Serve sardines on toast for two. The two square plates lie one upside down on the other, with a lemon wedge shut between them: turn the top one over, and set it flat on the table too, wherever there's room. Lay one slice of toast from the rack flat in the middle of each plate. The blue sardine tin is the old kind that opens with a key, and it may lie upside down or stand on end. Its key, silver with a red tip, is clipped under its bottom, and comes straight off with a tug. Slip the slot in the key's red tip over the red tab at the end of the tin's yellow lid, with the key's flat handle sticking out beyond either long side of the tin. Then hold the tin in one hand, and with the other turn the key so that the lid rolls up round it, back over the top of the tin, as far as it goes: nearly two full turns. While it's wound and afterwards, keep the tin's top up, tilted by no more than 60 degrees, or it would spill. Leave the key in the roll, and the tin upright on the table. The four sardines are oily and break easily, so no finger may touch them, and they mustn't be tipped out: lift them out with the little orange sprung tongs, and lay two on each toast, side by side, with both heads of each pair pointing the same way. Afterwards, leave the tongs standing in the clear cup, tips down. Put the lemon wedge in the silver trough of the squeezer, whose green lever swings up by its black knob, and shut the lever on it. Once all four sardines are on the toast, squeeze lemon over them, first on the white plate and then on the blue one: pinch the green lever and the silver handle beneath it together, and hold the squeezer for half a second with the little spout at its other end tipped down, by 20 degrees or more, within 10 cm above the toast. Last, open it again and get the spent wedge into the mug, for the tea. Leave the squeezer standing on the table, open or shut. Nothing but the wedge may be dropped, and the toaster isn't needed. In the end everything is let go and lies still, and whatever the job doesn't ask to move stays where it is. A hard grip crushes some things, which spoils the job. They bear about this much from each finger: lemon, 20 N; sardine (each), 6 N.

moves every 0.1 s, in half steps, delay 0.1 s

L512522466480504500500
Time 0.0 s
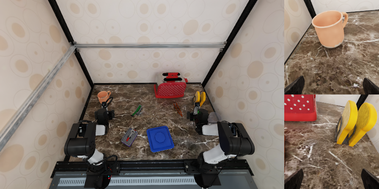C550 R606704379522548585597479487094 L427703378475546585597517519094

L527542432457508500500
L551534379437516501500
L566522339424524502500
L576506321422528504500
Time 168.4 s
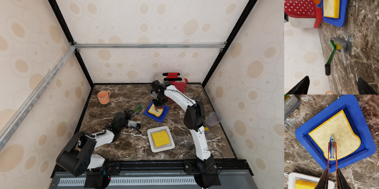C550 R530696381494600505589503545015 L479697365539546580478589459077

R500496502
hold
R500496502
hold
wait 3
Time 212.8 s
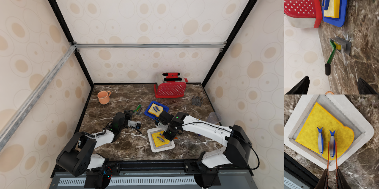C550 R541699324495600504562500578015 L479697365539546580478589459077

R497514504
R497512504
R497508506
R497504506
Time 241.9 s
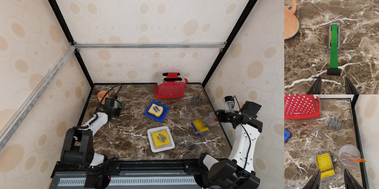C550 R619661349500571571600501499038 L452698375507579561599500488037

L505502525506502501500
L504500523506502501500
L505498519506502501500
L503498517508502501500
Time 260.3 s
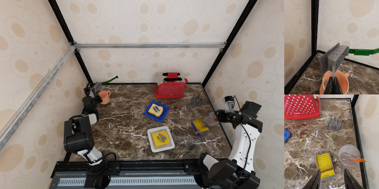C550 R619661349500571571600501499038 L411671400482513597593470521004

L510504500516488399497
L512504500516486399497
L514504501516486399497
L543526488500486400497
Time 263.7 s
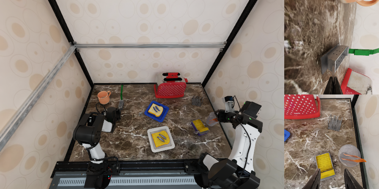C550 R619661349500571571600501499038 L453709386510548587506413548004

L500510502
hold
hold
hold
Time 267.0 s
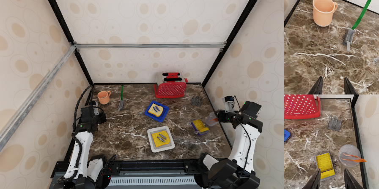C550 R619661349500571571600501499038 L432676352501571570598484514035

L488464479499532538500
L494474487502522525500
L498480491503514515500
L499482494502508509500
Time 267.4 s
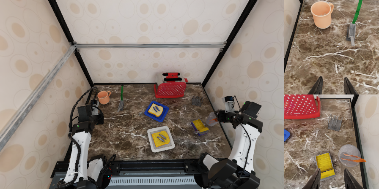C550 R619661349500571571600501499038 L431674350500572569600498502035

L499482496503504505500
L499482496504504503500
L498480498506502503500
L500482500506502503500
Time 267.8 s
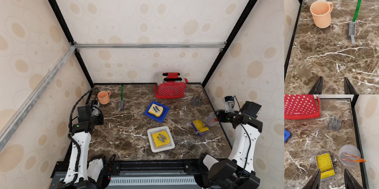C550 R619661349500571571600501499038 L431673349499572569600500501035

L502486500
L502494500
hold
hold
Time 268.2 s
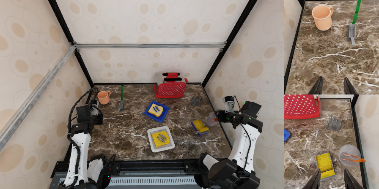C550 R619661349500571571600501499038 L431671349499571570600501500035

hold
hold
hold
hold
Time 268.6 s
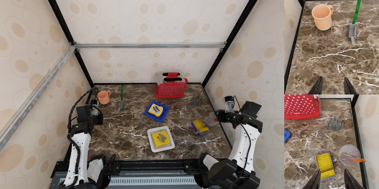C550 R619661349500571571600501499038 L431672349499571570600501500035

hold
hold
hold
hold
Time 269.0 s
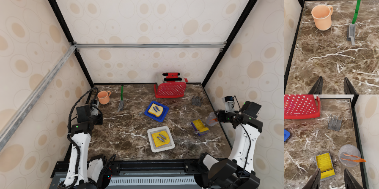C550 R619661349500571571600501499038 L431672349499571570600501500035

hold
hold
hold
hold
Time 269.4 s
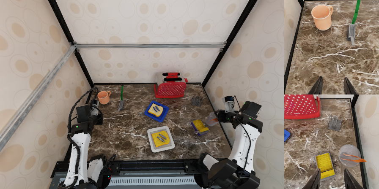C550 R619661349500571571600501499038 L431672349499571570600501500035

done
